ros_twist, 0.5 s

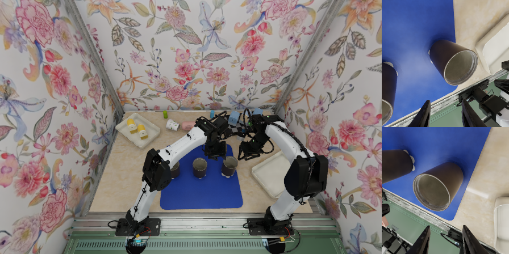R 270 -200 154, -18 36 -91, 19 -90 -39, 39. L 271 -90 157, -10 -42 -90, -11 -90 43, 39. Camera -130 53 883, 64 1 -77, 0 -100 -1

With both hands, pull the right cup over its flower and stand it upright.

right_twist: {linear: {x: 0.091, y: -0.053, z: 0.065}, angular: {x: -0.46, y: -0.82, z: -0.18}}
right_gripper: {position: 0.039}
left_twist: {linear: {x: 0.079, y: 0.223, z: 0.052}, angular: {x: 0.36, y: -0.79, z: -0.58}}
left_gripper: {position: 0.039}
